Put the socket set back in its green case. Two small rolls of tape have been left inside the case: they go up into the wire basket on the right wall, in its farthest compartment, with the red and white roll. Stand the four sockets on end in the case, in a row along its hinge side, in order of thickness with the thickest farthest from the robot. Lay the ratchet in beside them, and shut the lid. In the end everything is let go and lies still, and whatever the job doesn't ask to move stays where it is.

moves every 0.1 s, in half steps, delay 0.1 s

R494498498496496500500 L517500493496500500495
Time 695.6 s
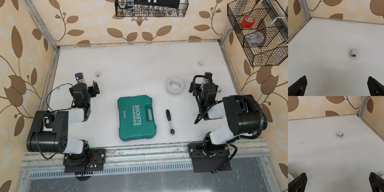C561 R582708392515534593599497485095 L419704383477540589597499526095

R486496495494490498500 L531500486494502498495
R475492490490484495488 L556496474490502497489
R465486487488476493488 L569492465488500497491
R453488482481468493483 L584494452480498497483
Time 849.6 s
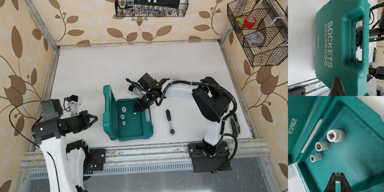C561 R487718347440577479544554571008 L448680323555568549575434508000

R463446461539454543500
R461446459541454545500
R463446457541456545500
R463446457541456545500
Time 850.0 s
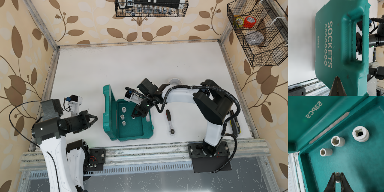C561 R484718339436573476522547585008 L448680323555568549575434508000

R461446461541456545500
R461448463541456547500
R461452463539456547500
R463456461539458547500
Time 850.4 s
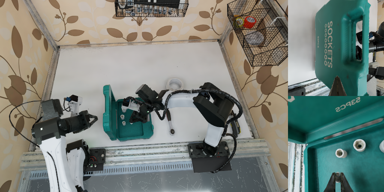C561 R482718332433569472498535594008 L448680323555568549575434508000

R460458467539460547500
R460462469537462545500
R461466479535466543500
R463474483531468540500
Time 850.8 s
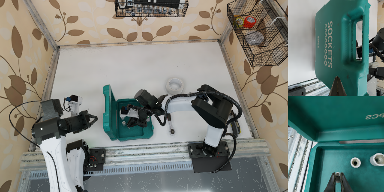C561 R478717327429564470477519595008 L448680323555568549575434508000

R469482486526474534500
R473488486520478530500
R479482488514482525500
R481478493512486523500
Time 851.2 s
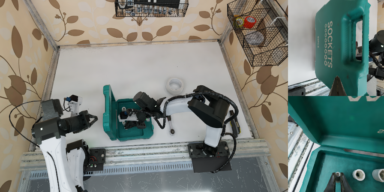C561 R476719325427561469467508594008 L448680323555568549575434508000

R484474495509490519500
R486474493505492516500
R488476493503494514500
R488476493501494514500
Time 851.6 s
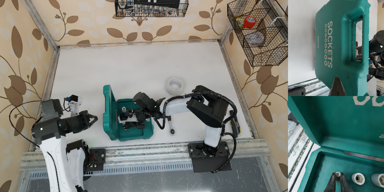C561 R475718325426560469464504593008 L448680323555568549575434508000

R490478495501496512500
R492482495501496510500
R496486498502498506500
R498490500
